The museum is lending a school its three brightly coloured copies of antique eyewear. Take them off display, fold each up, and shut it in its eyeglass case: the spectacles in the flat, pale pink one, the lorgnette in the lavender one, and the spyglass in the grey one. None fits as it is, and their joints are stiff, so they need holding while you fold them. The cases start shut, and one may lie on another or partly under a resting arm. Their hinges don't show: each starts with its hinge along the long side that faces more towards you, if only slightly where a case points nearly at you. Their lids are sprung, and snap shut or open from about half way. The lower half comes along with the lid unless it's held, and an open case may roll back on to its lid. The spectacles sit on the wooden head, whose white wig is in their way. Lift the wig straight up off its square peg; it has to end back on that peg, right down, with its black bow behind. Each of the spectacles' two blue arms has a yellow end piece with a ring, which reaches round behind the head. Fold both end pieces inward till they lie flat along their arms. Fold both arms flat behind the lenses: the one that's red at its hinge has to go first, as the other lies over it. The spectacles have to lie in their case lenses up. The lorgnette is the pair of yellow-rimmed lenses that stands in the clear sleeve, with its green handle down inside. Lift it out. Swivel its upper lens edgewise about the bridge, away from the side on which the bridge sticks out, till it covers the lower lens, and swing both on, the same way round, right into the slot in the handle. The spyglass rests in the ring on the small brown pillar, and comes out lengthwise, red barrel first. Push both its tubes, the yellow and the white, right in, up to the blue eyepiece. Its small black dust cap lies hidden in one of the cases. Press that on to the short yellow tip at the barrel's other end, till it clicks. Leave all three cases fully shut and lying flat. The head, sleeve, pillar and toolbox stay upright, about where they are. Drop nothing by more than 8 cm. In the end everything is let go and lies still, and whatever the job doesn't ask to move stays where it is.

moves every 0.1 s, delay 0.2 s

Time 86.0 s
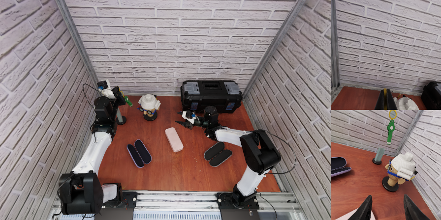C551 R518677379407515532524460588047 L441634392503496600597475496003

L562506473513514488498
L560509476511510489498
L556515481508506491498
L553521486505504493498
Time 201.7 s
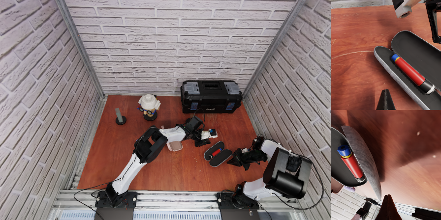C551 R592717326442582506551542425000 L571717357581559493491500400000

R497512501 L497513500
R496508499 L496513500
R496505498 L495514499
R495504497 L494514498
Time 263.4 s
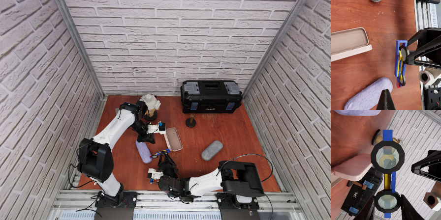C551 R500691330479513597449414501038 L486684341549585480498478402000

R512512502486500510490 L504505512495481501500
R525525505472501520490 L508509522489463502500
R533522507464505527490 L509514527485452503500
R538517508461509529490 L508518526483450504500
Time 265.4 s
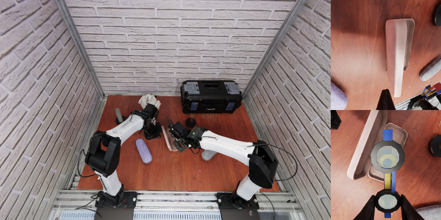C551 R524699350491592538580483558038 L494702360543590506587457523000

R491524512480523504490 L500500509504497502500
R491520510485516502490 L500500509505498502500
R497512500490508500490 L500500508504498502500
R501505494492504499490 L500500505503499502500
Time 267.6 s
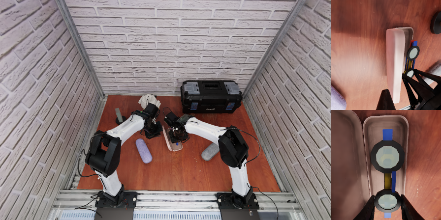C551 R519715360495599514596501527038 L494702362540591511588459525000

R498517502
R500515501
R501513500
R501510500
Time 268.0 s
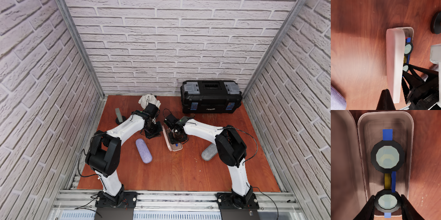C551 R519719361495599515596501527038 L494702362540591511588459525000

R501508499
R502508499
R502507498
R502507498
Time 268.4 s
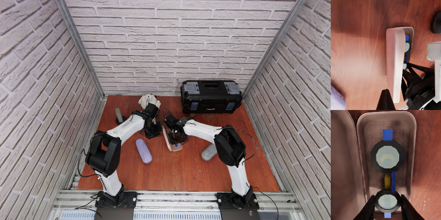C551 R518721362494599515596502527038 L494702362540591510588459525000

R502506498
R501504499
R501502500
R501502500
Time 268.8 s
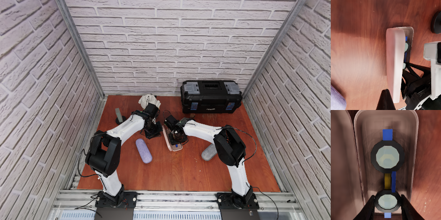C551 R519722361494599515596501528038 L494702362540591510588459525000

R501502500500500501514
R501501500500501500510
R501501499500501500508
R498497501
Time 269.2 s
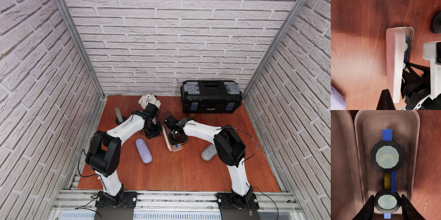C551 R519723361494599515596501528044 L494702362540591510588459525000

R499486500
R499475499
R501465500499500502500
R501456502499500503500
R504457502492497510500
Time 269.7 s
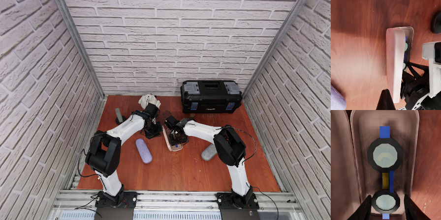C551 R519721361495599514596501528048 L494702362540591510588459525000

R507459502486494515500
R513469510482494519500
R516478515482495521500
R513487516486497516460
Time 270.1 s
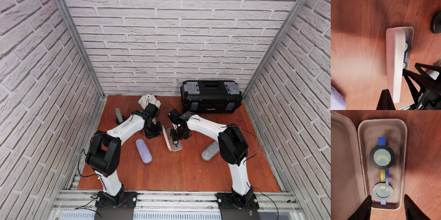C551 R522714364487599506595511528048 L494702362540591510588459525000

R510498512489498510460
R502501501492497505473
R495497494495496504494
R494493493497497503500
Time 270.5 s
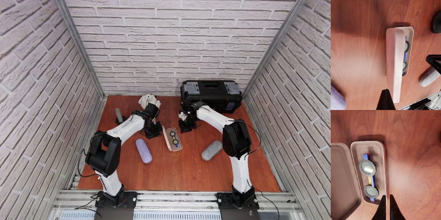C551 R529712373473596496593527524003 L494702362540591510588459525000

R494492495498498503500
R495493496498498502500
R496493496
R496494497
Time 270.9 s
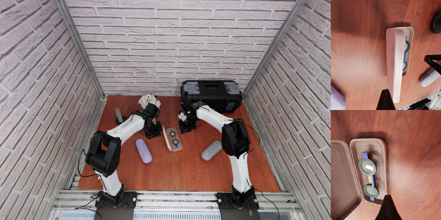C551 R528712372471595493592530525000 L494702362540591510588459525000

R498498497
R499500497
R499501498
hold
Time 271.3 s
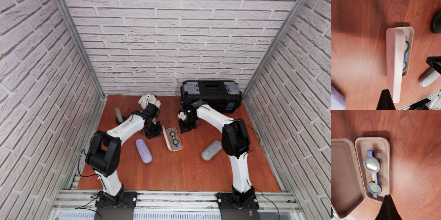C551 R528710372470595492592531525000 L494702362540591510588459525000

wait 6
R498513500 L503510500
R496527499 L507519501
R496535498 L509527501
R497538497 L508531499
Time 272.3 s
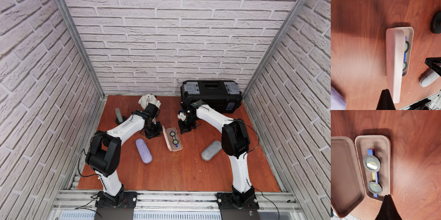C551 R527712372470595491591531526000 L494703363540591511587458525000

R498529500 L505528499
R498519502 L504522501
R499513503 L502515501
R500512501 L500512500
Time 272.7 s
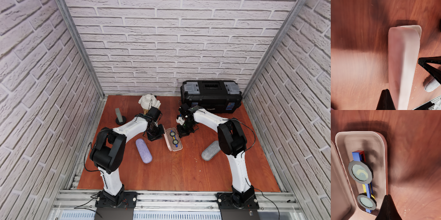C551 R527721370471595489591531526000 L497711362540591509588459525000

R501512499 L499509499
R502512498 L498508498
R502511497 L498508497
R502511497 L498508496
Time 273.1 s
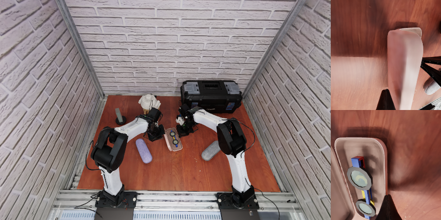C551 R526723371470595491591531527000 L498712363541591511587457524000

R502511497 L505508498
R502511497 L512508500
R502511497 L519505504
R502511497 L523500509
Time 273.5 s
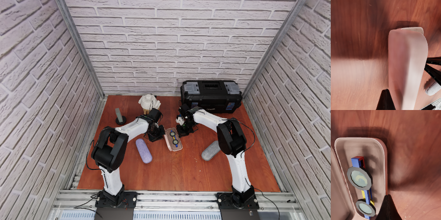C551 R526723371470595491591531527000 L498714363541591510587458525000

R502511497 L524494514503498499500
R502510497 L525492515503498498500
R501508497 L525493513503499498500
R500503498 L526493513503499498500
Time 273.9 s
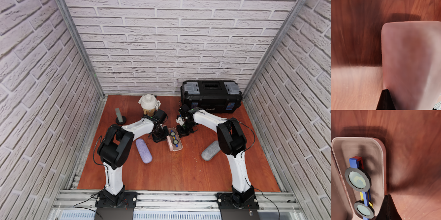C551 R527724371471595491591531527000 L504716363539592508588461526000

L523494511503500498500
L516496509
L508496507
L504495506
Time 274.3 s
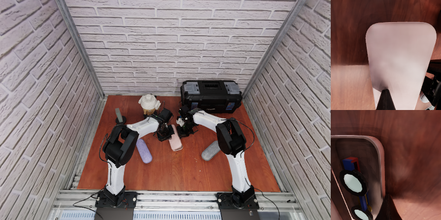C551 R527725371471595491592531526000 L512716365540591509588459525000

L502495506
L502495506
L502495506
L502495506
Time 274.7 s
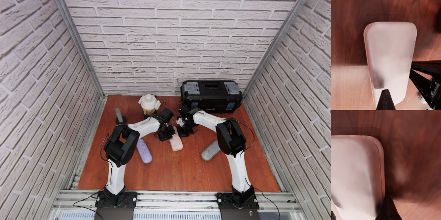C551 R527726371471595491592531525000 L512716365540591509588459525000

L502495505
L501497504
hold
hold
hold
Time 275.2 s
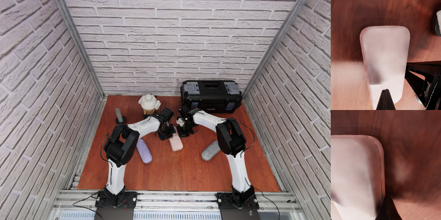C551 R527726371471595491592531525000 L513715367541591510587458525000

hold
R505495502 L496481499
R510491503 L493463498
R513477504 L490446496
R515464504 L488434493
R515444506 L485432491501500499540
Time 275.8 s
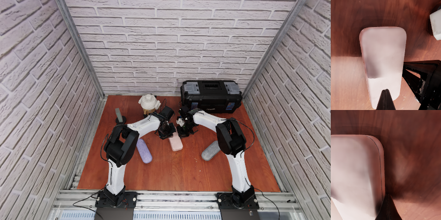C551 R527726370470595490592531525000 L513711367540591510588459525000

R513425511505499501500 L483438490500501500540
R512416510506498501540 L484455488498501501540
R514419505504498500540 L485469487497501502531
R516438500502499499540 L488482486497502502523
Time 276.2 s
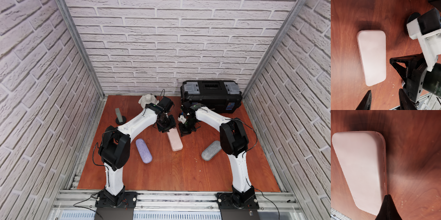C551 R529714371470595489592532525008 L511692368542590513587457525043

R517455496500499498531 L491487488498502501509
R516473495499500497523 L493488492
R513480498500499498508 L495487494
R511484501 L496487496
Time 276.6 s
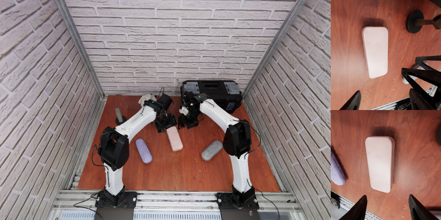C551 R530697372470595490591532526070 L509690366539592509588460526070

R509487504 L496487497502501498500
R509488505504500500500 L497487497502501498500
R508488506504500500500 L498490498
R507488506504500500500 L500496498
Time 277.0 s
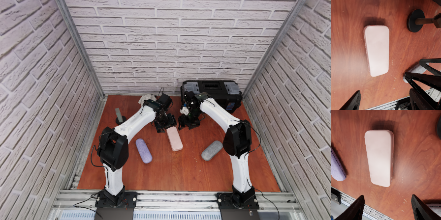C551 R531696371471595488591532526070 L508687366539591510588459525070

R504489505504500500500
R502491503503500500500 L501502500
R502495501 L501502500
R501499501 L500503500
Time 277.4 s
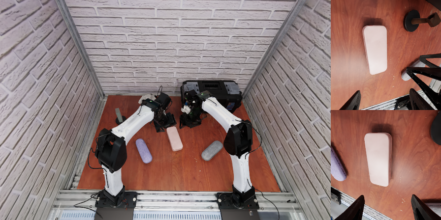C551 R532694372470595490591532526070 L508686365540591510588458524070

R501501500 L500502500
L500502500
L500502500
L500502500
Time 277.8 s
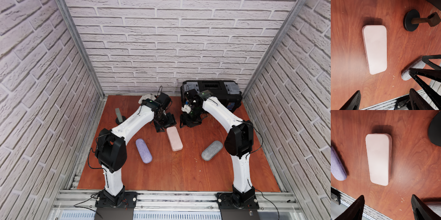C551 R533693372470595491591531527070 L508686365541591510588458524070

L500502500
L500502500
L500502500
L500502500
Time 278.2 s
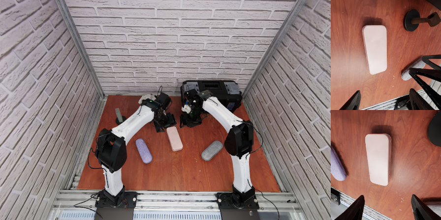C551 R533693372470595491591531527070 L508686365541591510588458524070

L500502500
L500502500
L500502500
L500502500
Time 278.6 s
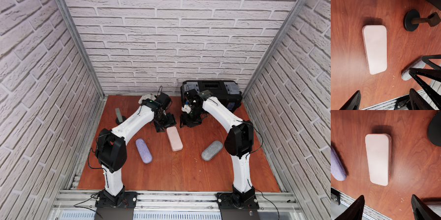C551 R533693372470595491591531527070 L508686365541591510588458524070

L500502500
hold
hold
hold
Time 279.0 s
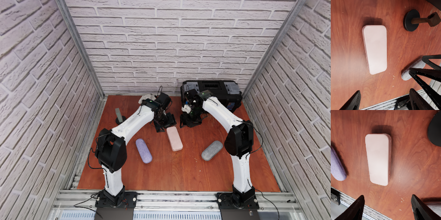C551 R533693372470595491591531527070 L508686365541591510588458524070

hold
hold
hold
L500502500
done
